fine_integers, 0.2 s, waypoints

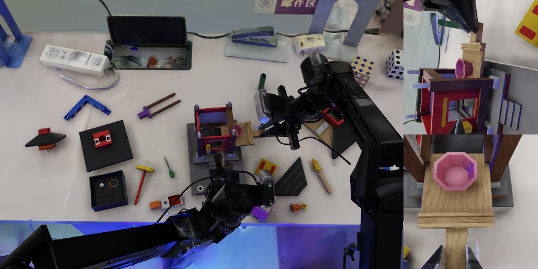R 446 -144 69, -7 67 -74, 100 8 -2, 17. L 327 -55 130, 86 -24 -46, -49 -12 -86, 0. Camera 0 -2 862, 48 1 -88, -1 -100 -1
44633,-14406,6904,-17123,-18441,-6383,1724,32748,-5520,12953,-16145,16541,-12226,0

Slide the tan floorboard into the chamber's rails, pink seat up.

44609,-14564,6825,-17116,-18447,-6343,184,32746,-5529,12947,-16164,16525,-12232,0
